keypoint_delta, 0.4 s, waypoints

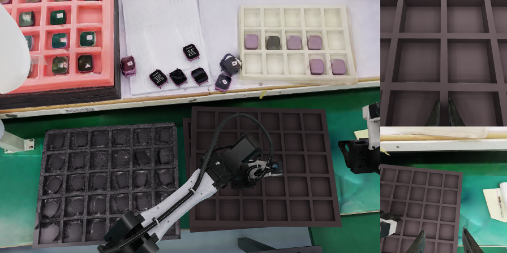R 378 651 160, -6 83 55, 100 1 9, 44. L 193 871 119, 60 80 -3, -1 -3 -100, 10. Camera 949, 0 95 30, 100 0 0

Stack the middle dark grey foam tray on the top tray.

R500500500505500501496500500 L338461479501499515499499496
